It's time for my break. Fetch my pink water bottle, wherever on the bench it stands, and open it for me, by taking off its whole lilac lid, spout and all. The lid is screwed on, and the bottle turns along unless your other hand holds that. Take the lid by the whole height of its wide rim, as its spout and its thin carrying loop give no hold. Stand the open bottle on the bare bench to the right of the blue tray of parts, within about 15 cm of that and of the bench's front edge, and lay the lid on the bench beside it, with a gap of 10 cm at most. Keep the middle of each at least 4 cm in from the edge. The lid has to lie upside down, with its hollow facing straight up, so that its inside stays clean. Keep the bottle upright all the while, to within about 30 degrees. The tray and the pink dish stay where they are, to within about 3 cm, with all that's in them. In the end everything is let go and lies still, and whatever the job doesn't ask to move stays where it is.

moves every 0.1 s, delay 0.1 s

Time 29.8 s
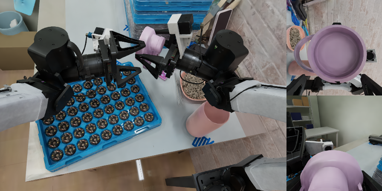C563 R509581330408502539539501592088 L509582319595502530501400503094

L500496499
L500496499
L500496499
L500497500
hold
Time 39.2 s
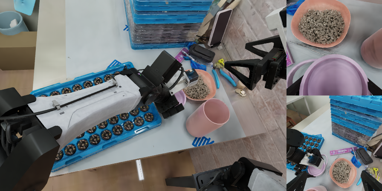C563 R565572318441551562573501568094 L540627314559577524538500407088

L500510496
L500508496
L499506498
L499503499
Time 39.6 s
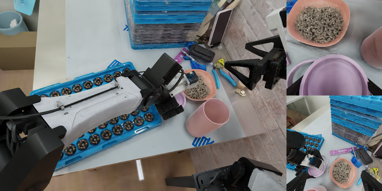C563 R565572318441551562573501568094 L540629313559577523537499407088

hold
hold
hold
hold
L499499501500500500514
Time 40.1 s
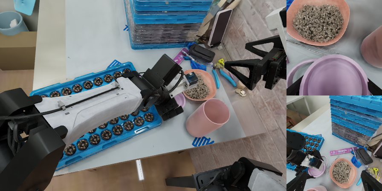C563 R565572318441551562573501568094 L540630313559578523537499407088

L499499501500500500508
L500499500500500500507
hold
L497493499
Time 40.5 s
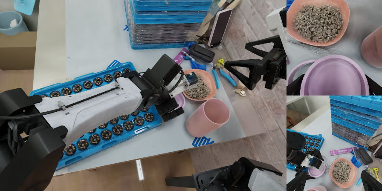C563 R565572318441551562573501568094 L540630313559578523537499407094

L493487498
L487474494
L481460491
L469441489
L461426489
